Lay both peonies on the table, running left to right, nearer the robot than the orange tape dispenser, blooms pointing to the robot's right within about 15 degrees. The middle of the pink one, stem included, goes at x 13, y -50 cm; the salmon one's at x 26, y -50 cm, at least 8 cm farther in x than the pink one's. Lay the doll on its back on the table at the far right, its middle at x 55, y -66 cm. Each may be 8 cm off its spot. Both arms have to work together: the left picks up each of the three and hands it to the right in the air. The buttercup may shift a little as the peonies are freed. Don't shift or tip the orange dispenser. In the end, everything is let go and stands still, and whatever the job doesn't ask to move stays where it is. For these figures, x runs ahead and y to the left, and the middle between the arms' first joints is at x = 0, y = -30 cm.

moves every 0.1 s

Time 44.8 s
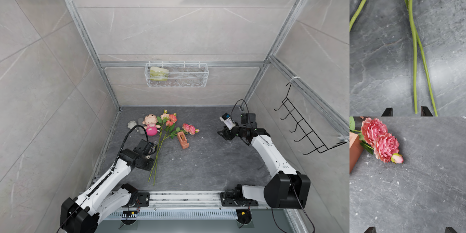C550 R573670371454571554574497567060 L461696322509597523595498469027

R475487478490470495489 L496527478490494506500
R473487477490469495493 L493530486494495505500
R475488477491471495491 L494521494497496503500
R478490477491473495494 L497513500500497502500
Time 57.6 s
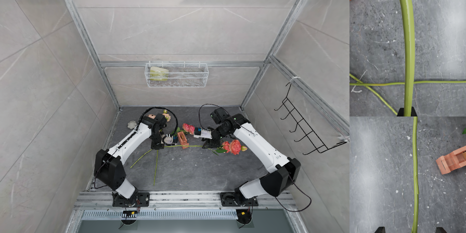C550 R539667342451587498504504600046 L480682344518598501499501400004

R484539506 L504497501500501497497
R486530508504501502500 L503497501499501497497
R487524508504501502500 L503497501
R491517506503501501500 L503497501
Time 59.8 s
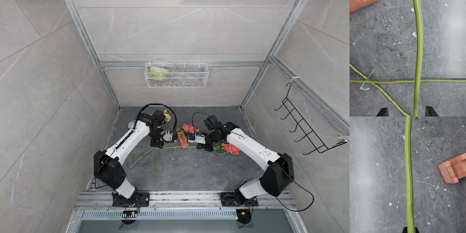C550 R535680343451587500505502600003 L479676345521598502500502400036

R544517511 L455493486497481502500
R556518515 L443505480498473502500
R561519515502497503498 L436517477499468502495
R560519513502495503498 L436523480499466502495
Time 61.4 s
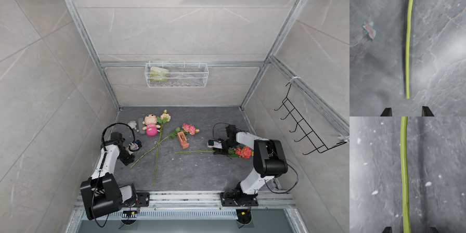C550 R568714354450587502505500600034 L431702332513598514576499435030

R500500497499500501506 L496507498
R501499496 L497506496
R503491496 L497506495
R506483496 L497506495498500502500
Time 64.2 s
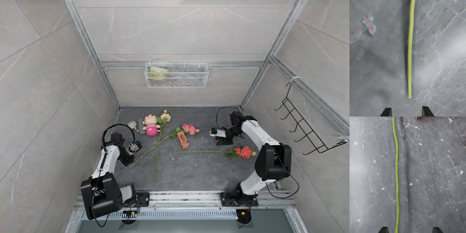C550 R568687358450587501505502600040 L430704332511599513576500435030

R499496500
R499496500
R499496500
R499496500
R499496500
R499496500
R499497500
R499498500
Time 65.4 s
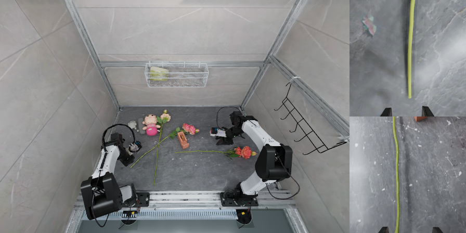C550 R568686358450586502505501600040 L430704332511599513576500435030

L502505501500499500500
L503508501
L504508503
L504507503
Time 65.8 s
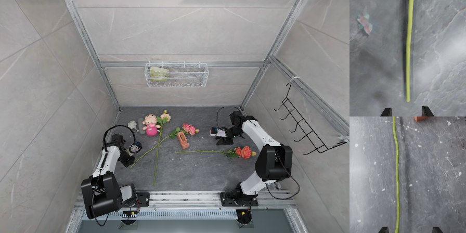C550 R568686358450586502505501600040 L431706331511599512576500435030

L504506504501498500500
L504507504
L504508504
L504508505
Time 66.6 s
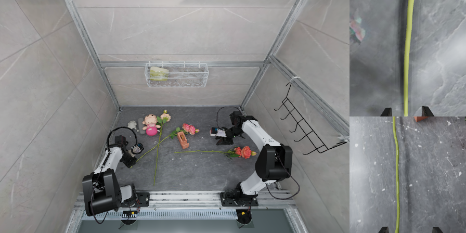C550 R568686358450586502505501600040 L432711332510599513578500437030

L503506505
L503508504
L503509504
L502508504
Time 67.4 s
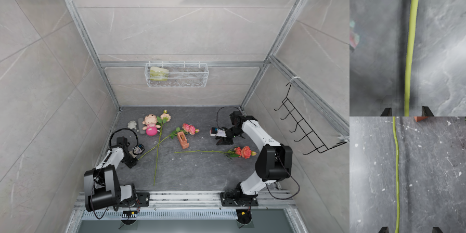C550 R568686358450586502505501600040 L433716333510599513578500437030

L503508504
L503509504
L503509504
L503508505
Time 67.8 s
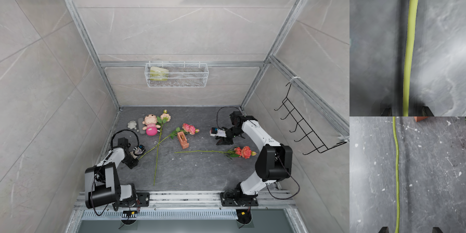C550 R568686358450586502505501600040 L433719333510599513578500437030

L502505504
L500500500500500500500
hold
L501499500
L501498500
L501497500
L501497500
L501497500
L500496501
L500496501501500500471
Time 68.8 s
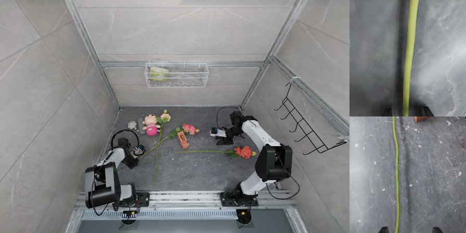C550 R568686358450586502505501600040 L433719333510599513578500437020

L500496501501500500471
L500496501500500500490
L500496501
L500496501
L500496501
L503496503
L505496505
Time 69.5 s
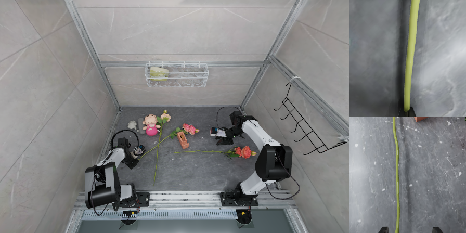C550 R568686358450586502505501600040 L433719333510599512578500437002

L510496509
L514496513
L520496518
L523497522
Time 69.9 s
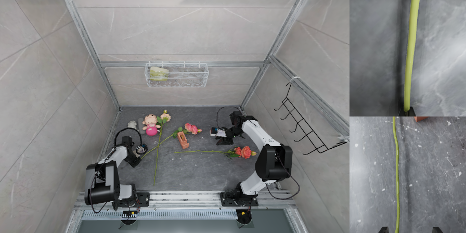C550 R568686358450586502505501600040 L438718335511599511577499436002

L528497526
L530498529502497500499
L533498531503496500499
L533498533503496501499
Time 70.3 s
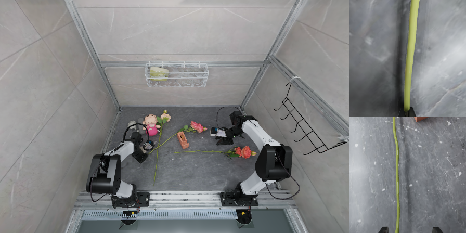C550 R568686358450586502505501600040 L448718342511599510575498434002

L532498532503495501499
L530498531503495501499
L524498526502495500499
L520498522502496500499
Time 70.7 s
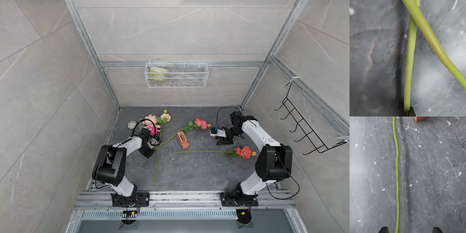C550 R568686358450586502505501600040 L457718349511599511576499435002

L515498517502496500499
L512498513502497501499
L508498510502498501525
L505498509502498500525
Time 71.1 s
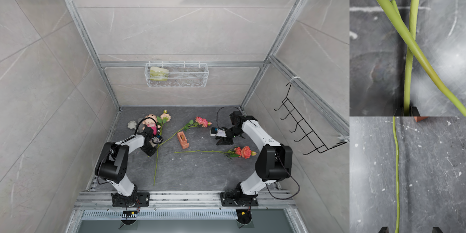C550 R568686358450586502505501600040 L459718352510599511577499436017

L504496507502498500517
L504493507
L504480507
L504468507
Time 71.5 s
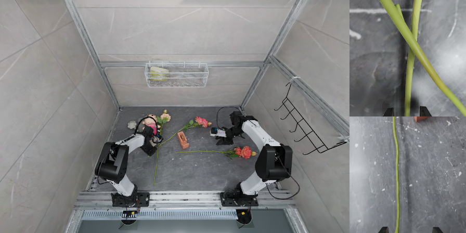C550 R568686358450586502505501600040 L459717352510599511578499437026

L509460512504501499500
L515456516505503498500
L523463522506506497505
L530472526506509496505
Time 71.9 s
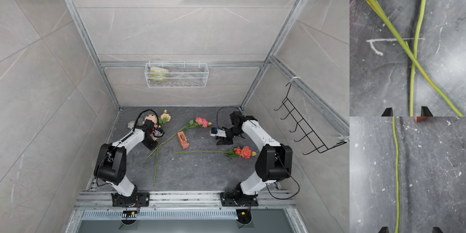C550 R568686358450586502505501600040 L463705359512598516576502435029

L530482524505509495500
L532488525503510494500
L533489525503510494500
L533488527505510493500
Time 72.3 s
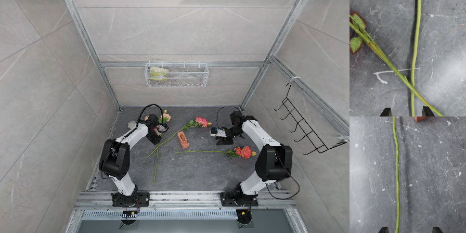C550 R568686358450586502505501600040 L470701367516597519571502429030

L528490520504509494500
L524495516504508494506
L523498516503507495506
L523499516504507495500
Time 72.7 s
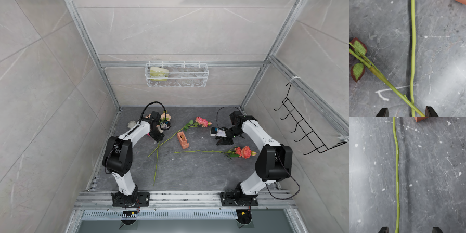C550 R568686358450586502505501600040 L475700371520596519567501425036

L523498517504506495500
L519499513504505495500
L516501511504504496500
L514504509504503496500
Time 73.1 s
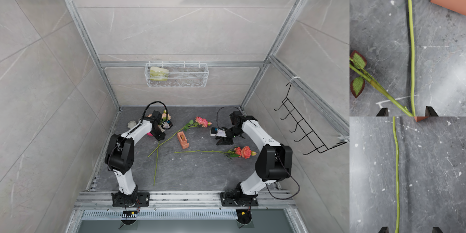C550 R568686358450586502505501600040 L477701373522595520565501424036

L513506508503503497500
L512508506502503497500
L511510503501503497500
L511508502501503497500
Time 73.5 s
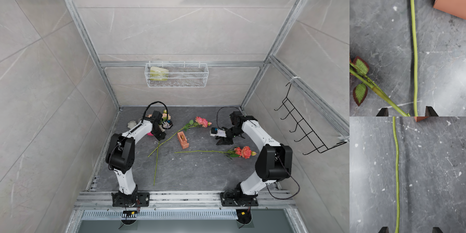C550 R568686358450586502505501600040 L478702375523595521564502423036

L510506501501503497500
L510505502501502498500
L510505501501502498500
L509505501500502498500
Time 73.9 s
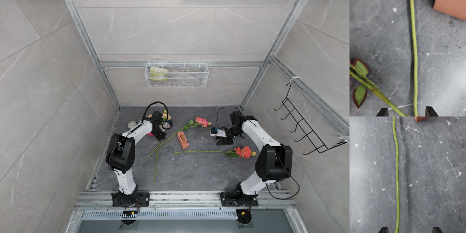C550 R568686358450586502505501600040 L478702375523595522564502423036

L509505500
L509505500
L509505500
L509504500
L509504500
L509505500
L509505500
L509505500
L509504500
L509505500
L508504500
L507503501
L506503501
L506503501
L506502501
L506502501
L506502501
L506502501
L506502501
L506502501
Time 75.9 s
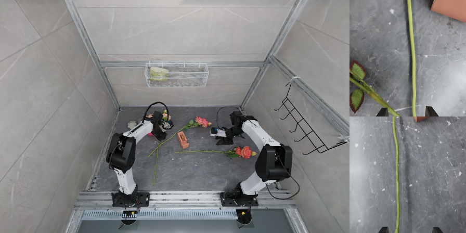C550 R568686358450586502505501600040 L479703375524595521563501423036

L506502500
L504501500
L502501500
hold
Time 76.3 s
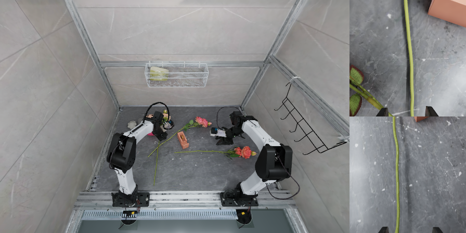C550 R568686358450586502505501600040 L480703376525594521563501422036

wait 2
L501504499
L502507499
L502509499
L503509499
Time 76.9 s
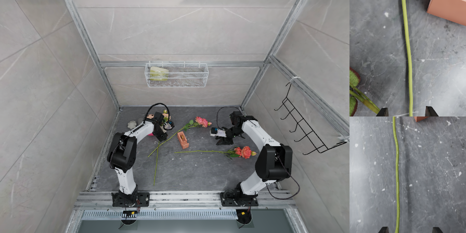C550 R568686358450586502505501600040 L481705375525594521562501422036

L503508500
L503507501501500500500
L503507501
L503508501
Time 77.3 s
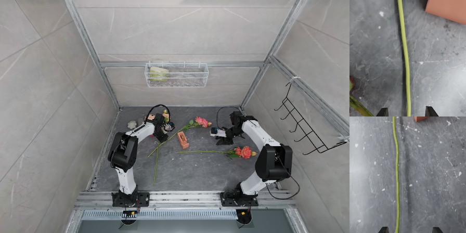C550 R568686358450586502505501600040 L482707375526594521562501421036

L503508501
L503509501501500500500
L502509501
L501506502
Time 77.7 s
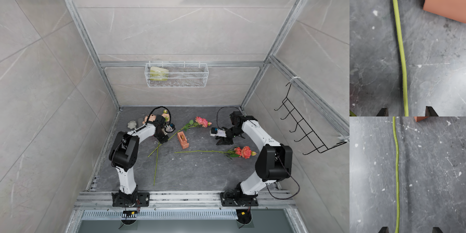C550 R568686358450586502505501600040 L482711374526594521561501421036

L502505503
L502506503
L503507503
L502509502
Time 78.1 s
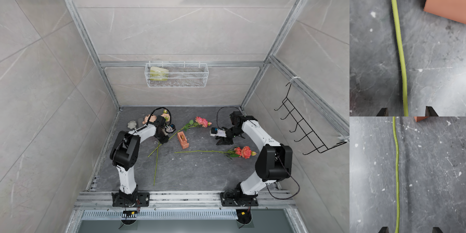C550 R568686358450586502505501600040 L483713375526594521561501420036

L502509503
L502509503
L502506503
L502506503
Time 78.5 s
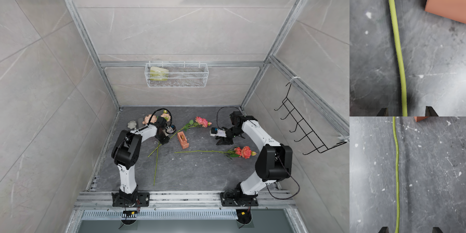C550 R568686358450586502505501600040 L484715375526594521560501420036

L501506503
L501508503
L501510502
L502510502
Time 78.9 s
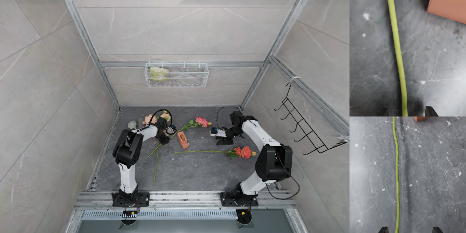C550 R568686358450586502505501600040 L484717376526594521560501420036

L502509503
L501506503
L500506503
L500509501
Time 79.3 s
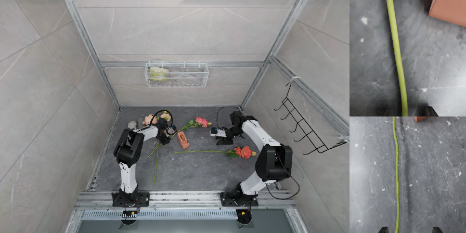C550 R568686358450586502505501600040 L485719377527594522560501420036

L499512500
L500500500500500500500
L500500500500500500500
hold
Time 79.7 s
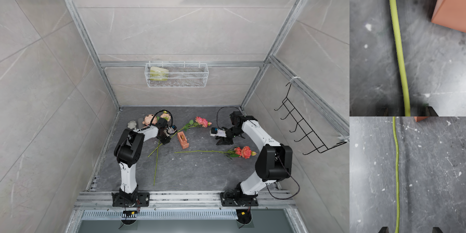C550 R568686358450586502505501600040 L486719378528593524560502420036

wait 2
L500499498
L500499498499500500464
L500500498499500500464
L500500498499500500486
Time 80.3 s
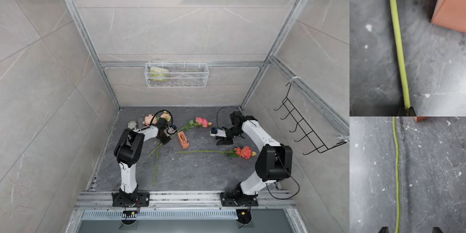C550 R568686358450586502505501600040 L486719378528593524560502420003

L500500498
L500500498
L500500498
L500500498
R500494500 L501500500
R500488500 L503500501500498500499
R499475499 L508499507500496499499
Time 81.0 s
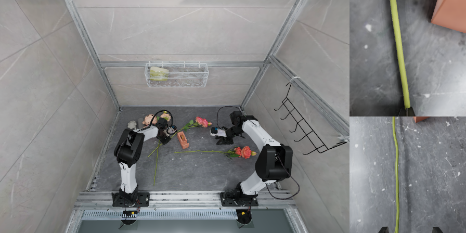C550 R568685359450586502505500600040 L486719378528593524561502420002

R498463498 L513499512501494499499
R493463489499499502500 L520498521501491499499
R489468480497499504500 L524497528502489499499
R481478469496498507500 L527494534503486498499
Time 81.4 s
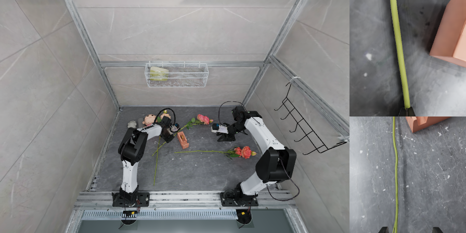C550 R566675358449586504504498600040 L493719382528593525565501424002

R476481467497498509500 L527493536504484497499
R473484465497497511500 L524483535505484497499
R472487464496497512500 L522473534506486497499
R472489466496498512500 L517455530505489498499
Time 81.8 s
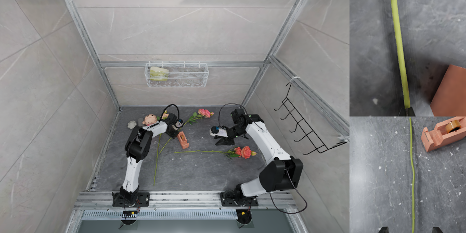C550 R560670348442581502501498600040 L501716390527592529573500431002

R472489467497498512500 L512441526504491500499
R473489470498498512505 L507436518502495502499
R474488473498499512505 L503439508499497503499
R478490479498499510500 L500456484497504505499
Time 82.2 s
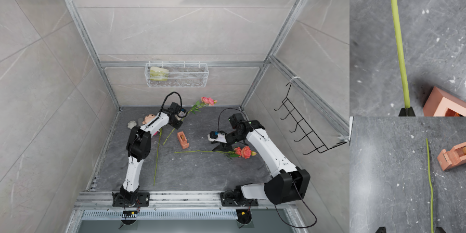C550 R553667338435576499498500600045 L506695397529589534575501434002

R481492483498499509500 L498471465496509505499
R486494488498500507500 L497483443496516505499
R489496491498500506500 L499476432499522502499
R492497495499500504500 L502465431504525498499
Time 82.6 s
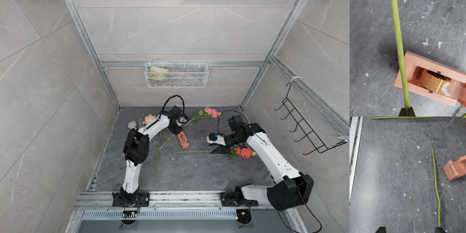C550 R549666335431573498497501600045 L505696379526594520564499423002

R494497497499500504500 L506461435506527495499
R495498497499500503500 L508465436506527495499
R496499497 L508471436505527495499
R496499497 L507476434504527496499
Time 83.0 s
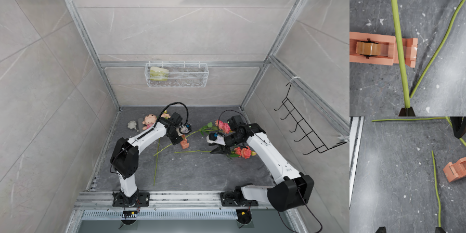C550 R549666335431572498498501600045 L507689357533594513541498409002

R496499497 L505477432504527496499
R496499497 L505477438504526496499
R496499497 L504478442503524496499
R496499497 L503481457502518496499
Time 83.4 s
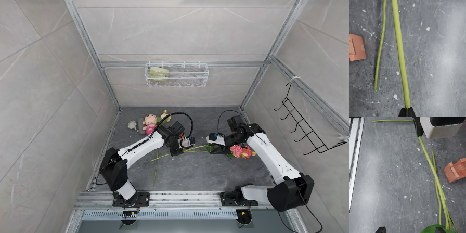C550 R549666335430572498498501600045 L509685336536593505516499401002

R497499498 L501485467502513497499
R498499499 L499488480502508497499
L499489488502506497499
L499489494502503497500
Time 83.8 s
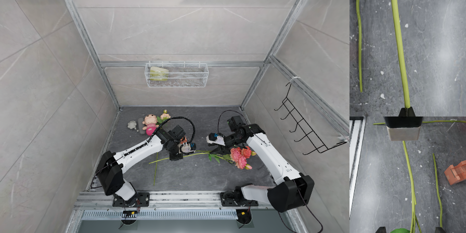C550 R548665334429571497498501600045 L509684330536593501508498400002

L500488497502502497499
L501488498502502496499
L501488498503502496499
L501488499503501496499
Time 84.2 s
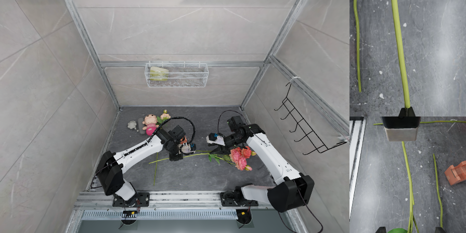C550 R548665334429571497497502600045 L509685330536593500507498400002

L501488499503501496499
L501488499503501496499
L501488499503501496500
L501488499503501496499
L501488499503501496499
L501489500502501496499
L501493500
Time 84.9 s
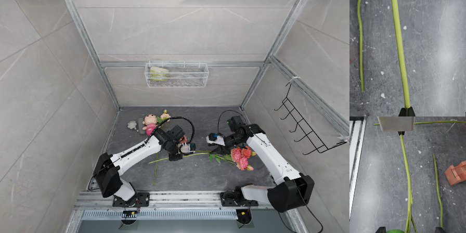C550 R548665334429570497497501600045 L509682329538592502506500400002

L502498501
hold
hold
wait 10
R497506500
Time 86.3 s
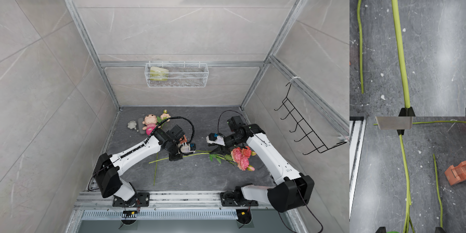C550 R548666334429570497497501600045 L509682329540592502505500400002

R493512500
R488522500
R484529502
R483530504
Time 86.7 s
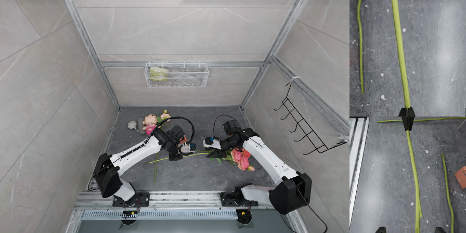C550 R544674331429570493495505600045 L509682329540592502505500400002

R482528508503502500500
R485520512505503500500
R488516513505503499500
R492511513505503499500
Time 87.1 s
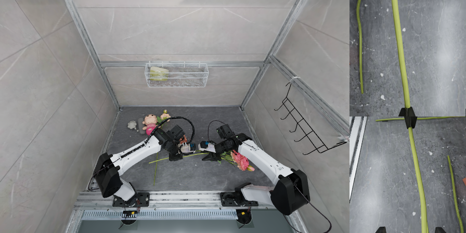C550 R539680331428569493495504600045 L509682329539592502505499400002

R495508511504503499500
R499506510503503498460
R501505508502502498460
R501504507502502498477
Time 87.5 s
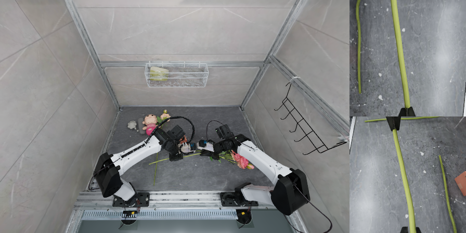C550 R538681334428570498500502600006 L510682329539592501508498400002

R501503501502498499495 L499498501503503500499
R501503498501496499500 L499498501503503500499
R501503498501496499500 L499498501503503500499
R501503498501496499500 L499498501503503500499
R501503498501496499498 L499498501503503500535
R501503498501496499498 L499498501503503500535
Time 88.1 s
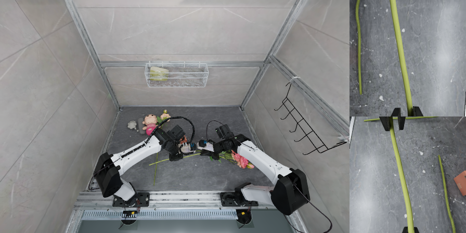C550 R538682334429570498499501600003 L510682329540592501505499400024

R501503499 L499498501502501500523
L498499500
L497499500500497501500
R500499502 L497499500499497501500
